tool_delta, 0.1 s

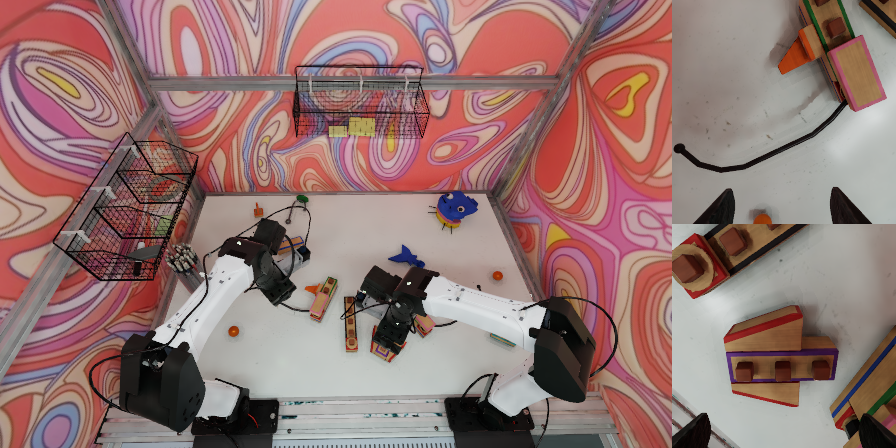R 147 796 293, -2 100 4, 50 -3 87, 91. L -142 742 384, 13 97 21, 65 7 -75, 59. Camera 891, 0 78 63, 100 0 0

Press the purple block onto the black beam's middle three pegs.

R492498509502496500500 L500500500500500500501
